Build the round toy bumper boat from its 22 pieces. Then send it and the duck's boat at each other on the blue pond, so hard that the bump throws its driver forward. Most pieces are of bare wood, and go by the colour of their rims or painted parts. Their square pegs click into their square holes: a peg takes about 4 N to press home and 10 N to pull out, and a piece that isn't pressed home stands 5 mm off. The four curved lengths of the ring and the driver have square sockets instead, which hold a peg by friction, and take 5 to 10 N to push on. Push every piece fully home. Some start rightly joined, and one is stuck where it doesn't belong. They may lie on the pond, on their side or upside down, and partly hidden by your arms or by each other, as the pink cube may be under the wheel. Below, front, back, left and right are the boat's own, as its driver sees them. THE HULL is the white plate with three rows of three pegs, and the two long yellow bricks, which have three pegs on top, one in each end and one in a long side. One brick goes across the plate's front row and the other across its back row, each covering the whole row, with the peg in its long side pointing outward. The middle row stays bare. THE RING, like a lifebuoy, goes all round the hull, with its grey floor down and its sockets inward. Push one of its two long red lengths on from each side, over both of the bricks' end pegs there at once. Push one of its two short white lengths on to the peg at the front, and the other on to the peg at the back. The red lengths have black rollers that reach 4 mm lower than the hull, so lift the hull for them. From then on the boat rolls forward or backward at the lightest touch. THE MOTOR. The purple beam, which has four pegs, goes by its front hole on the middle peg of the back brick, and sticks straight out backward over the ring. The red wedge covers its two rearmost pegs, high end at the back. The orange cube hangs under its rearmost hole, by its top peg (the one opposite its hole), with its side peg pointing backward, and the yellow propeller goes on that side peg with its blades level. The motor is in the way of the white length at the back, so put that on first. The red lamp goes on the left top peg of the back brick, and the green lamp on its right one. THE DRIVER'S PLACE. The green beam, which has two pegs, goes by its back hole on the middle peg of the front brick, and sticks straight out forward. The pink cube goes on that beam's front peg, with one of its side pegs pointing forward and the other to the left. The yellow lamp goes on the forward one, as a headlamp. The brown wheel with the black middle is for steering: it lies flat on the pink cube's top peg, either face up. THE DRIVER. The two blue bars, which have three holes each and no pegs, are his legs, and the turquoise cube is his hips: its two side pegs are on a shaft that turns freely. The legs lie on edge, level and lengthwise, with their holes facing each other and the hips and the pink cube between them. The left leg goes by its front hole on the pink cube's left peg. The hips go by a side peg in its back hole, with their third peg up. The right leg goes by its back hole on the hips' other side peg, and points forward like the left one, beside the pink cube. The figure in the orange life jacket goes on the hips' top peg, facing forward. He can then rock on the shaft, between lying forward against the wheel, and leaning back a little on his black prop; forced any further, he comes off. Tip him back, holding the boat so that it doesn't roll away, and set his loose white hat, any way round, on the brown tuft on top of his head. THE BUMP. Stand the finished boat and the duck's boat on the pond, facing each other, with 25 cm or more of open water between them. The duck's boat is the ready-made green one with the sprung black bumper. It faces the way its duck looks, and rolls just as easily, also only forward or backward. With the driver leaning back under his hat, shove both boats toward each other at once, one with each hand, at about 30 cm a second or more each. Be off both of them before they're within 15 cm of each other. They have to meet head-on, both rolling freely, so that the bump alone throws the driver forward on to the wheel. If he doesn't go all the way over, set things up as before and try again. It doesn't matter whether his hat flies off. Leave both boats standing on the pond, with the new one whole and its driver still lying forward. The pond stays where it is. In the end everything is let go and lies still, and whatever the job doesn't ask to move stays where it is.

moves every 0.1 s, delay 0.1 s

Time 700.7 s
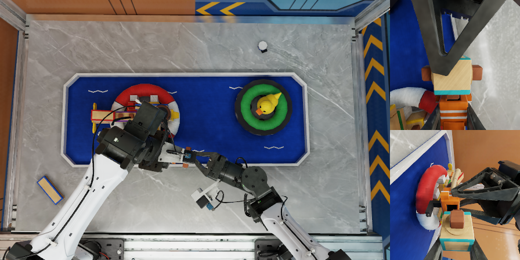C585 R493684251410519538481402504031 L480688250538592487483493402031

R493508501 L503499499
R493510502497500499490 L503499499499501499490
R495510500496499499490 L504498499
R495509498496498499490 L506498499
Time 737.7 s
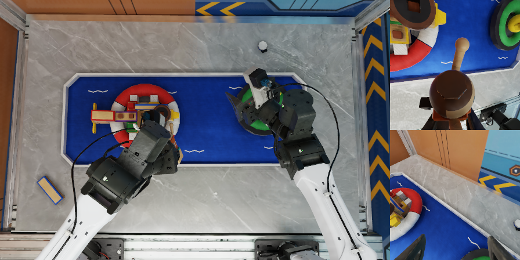C585 R523675297434545560569507572073 L482675251533591526593464507030

R446549468501444516500 L475478547559480513490
R446534461506452514500 L475480542555480510490
R449524460509459512500 L474482537552481509490
R459515463508468509500 L473493531544484509490
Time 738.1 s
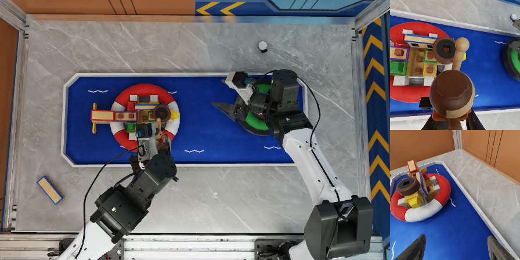C585 R508687293409534524529510595073 L475680259512573567598479505030

R467512469507475507500 L473501525538487510490
R475513473505481505500 L470505521530490510490
R480517475502485504500 L469507518525492511490
R482519476500487503500 L473509519519495508490
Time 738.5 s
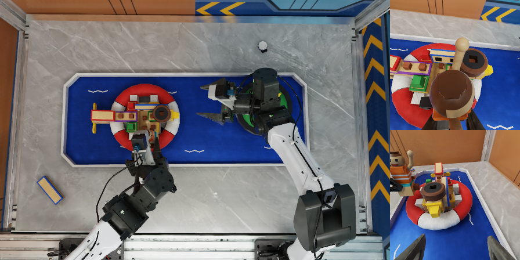C585 R498686287404526509508497600073 L466689262498555583599493507030

R483519478499488502500 L476514518514498507490
R485519480498490501500 L482507521511498503490
R486519481497492500500 L488500522509499500490
R488521485494495499500 L496490526509499497490
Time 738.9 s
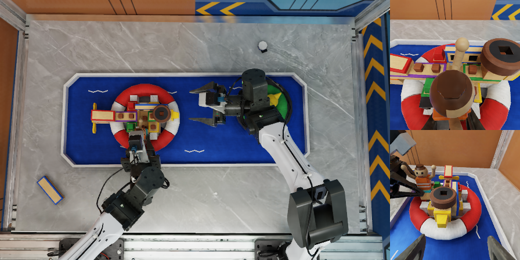C585 R492686285403524502500491600073 L459697265492550586600501508030

R489524488492498498500 L500486526508500496490
R496523490491499498500 L503487518507500496490
R503522490490500498500 L506486512506501495490
R507522491490500497500 L506486508506501495490
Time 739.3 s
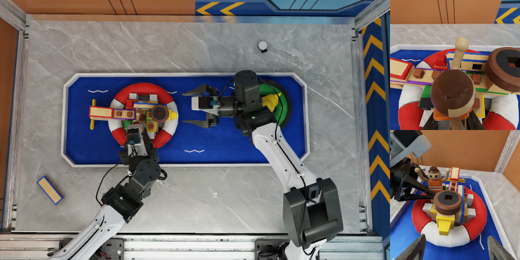C585 R488687283403523500497488599073 L457697270491548587600503509030

R507523491489500497500 L505487508506501495490
R506523490489500497500 L505487508506501495490
R506523490489500497500 L505487508506501495490
R506523490489500497500 L505487508506500494490
R506523490489500497500 L505487508506500494490
